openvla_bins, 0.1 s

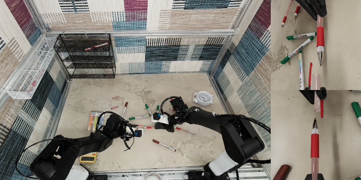R 125 213 861, -72 46 52, -2 -77 64, 8. L 1 214 856, 73 -2 68, 2 100 1, 12. Camera 880, -1 -63 -78

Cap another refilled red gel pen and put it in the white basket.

128 128 128 128 128 128 0 128 128 128 128 128 128 0
